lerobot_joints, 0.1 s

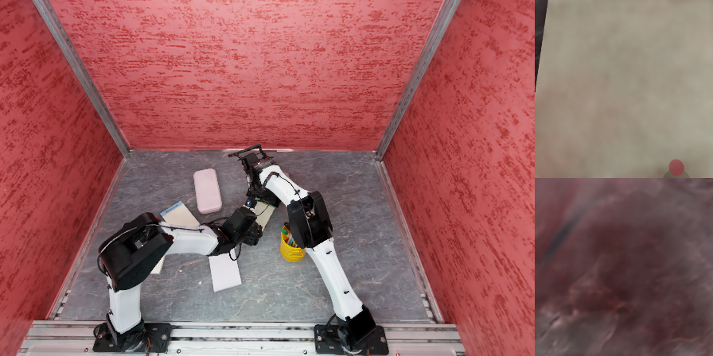R joints 31 147 131 -65 10 53, 473 -65 16, 21 -9 -97, -40 -91 0, 88. L joints -47 112 57 7 -16 -18, 351 -6 29, 64 -28 -72, -40 -92 0, 70. Camera -114 -62 882, 63 0 -78, 1 -100 1
{"right_j1.pos": 30.7, "right_j2.pos": 147.4, "right_j3.pos": 131.1, "right_j4.pos": -65.4, "right_j5.pos": 9.6, "right_j6.pos": 53.5, "right_grip.pos": 94, "left_j1.pos": -47.2, "left_j2.pos": 112.3, "left_j3.pos": 57.3, "left_j4.pos": 7.3, "left_j5.pos": -16.5, "left_j6.pos": -17.7, "left_grip.pos": 75}

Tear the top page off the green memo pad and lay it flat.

{"right_j1.pos": 30.7, "right_j2.pos": 147.4, "right_j3.pos": 131.1, "right_j4.pos": -65.4, "right_j5.pos": 9.6, "right_j6.pos": 53.5, "right_grip.pos": 49, "left_j1.pos": -47.3, "left_j2.pos": 113.5, "left_j3.pos": 57.4, "left_j4.pos": 8.2, "left_j5.pos": -16.6, "left_j6.pos": -17.7, "left_grip.pos": 75}
